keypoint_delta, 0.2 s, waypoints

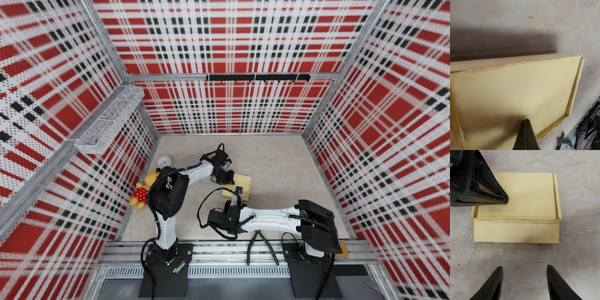R 55 719 248, 14 69 71, 98 1 -21, 50. L 40 748 373, 59 81 -3, 79 -58 -18, 0. Camera 799, 0 77 64, 100 1 0

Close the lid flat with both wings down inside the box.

R501503500499503499508500497 L500500500
